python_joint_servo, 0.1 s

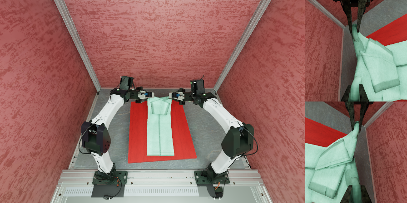R joints 15 99 88 -27 -44 -70, 418 -65 269, 35 82 -45, 80 -2 59, 11. L joints -15 102 95 -36 46 77, 420 68 274, 30 -83 -48, -80 5 -60, 14. Camera -118 62 887, 63 -1 -78, -1 -100 1
right.servo_j([0.270, 1.720, 1.539, -0.474, -0.773, -1.222])
right.gripper.move(0.011)
left.servo_j([-0.256, 1.778, 1.666, -0.633, 0.810, 1.342])
left.gripper.move(0.014)

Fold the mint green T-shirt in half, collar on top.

right.servo_j([0.301, 1.570, 1.422, -0.402, -0.715, -1.235])
right.gripper.move(0.009)
left.servo_j([-0.279, 1.632, 1.509, -0.485, 0.782, 1.317])
left.gripper.move(0.012)
